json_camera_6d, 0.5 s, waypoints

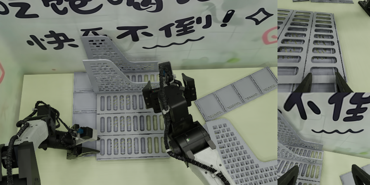R 79 -33 874, -7 -64 77, 97 -21 -8, 93. L -142 175 1023, 86 21 47, 3 89 -46, 40. Camera 1050, 0 -36 -93
{"right": {"position": [0.079, -0.033, 0.874], "rotation": [-0.211, -0.741, -0.637, 0.975, -0.207, -0.083], "gripper": 0.093}, "left": {"position": [-0.142, 0.175, 1.023], "rotation": [0.510, -0.411, -0.756, 0.032, 0.887, -0.461], "gripper": 0.040}}

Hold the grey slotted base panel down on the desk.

{"right": {"position": [0.150, 0.011, 0.901], "rotation": [-0.278, -0.888, -0.366, 0.958, -0.283, -0.040], "gripper": 0.094}, "left": {"position": [-0.138, 0.176, 1.016], "rotation": [0.502, -0.339, -0.796, 0.033, 0.927, -0.374], "gripper": 0.040}}
